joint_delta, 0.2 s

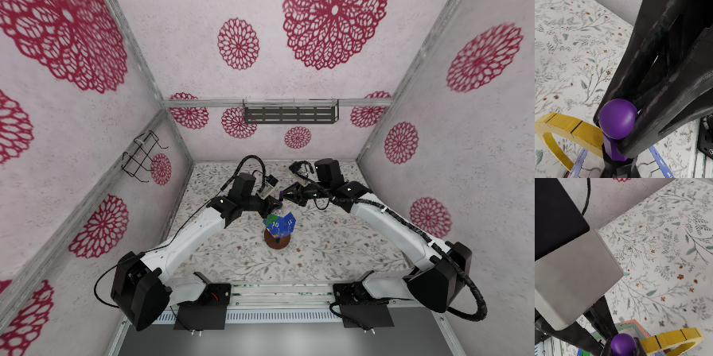R joints 30 84 76 -29 -41 0, 291 -3 284, 19 87 -46, 84 -39 -38, 13. L joints -33 79 62 -20 35 -1, 271 12 241, 24 -84 -50, -83 -44 35, 10. Camera -56 59 799, 64 0 -77, 0 -100 0

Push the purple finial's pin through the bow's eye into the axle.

R500500500500500500487 L501500500500502500490
